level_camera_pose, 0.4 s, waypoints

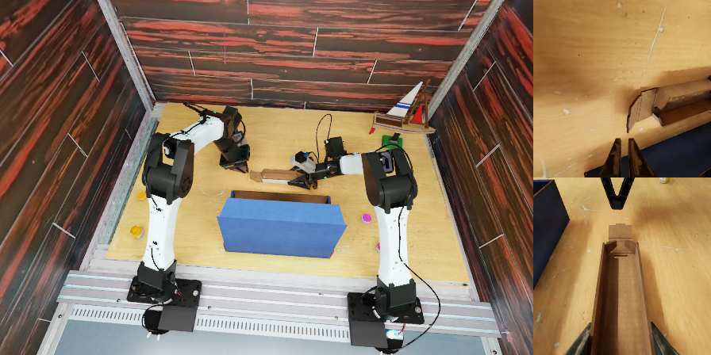R 97 871 572, -89 45 6, 7 0 100, 44. L -66 834 578, 39 92 -7, 92 -39 -1, 7. Camera 883, 1 84 55, 100 -1 0
R524718393411545506507500600044 L483709395539592493592461499007

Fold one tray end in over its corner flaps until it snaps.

R524718393411545505507501600042 L481712396573568493568426497000
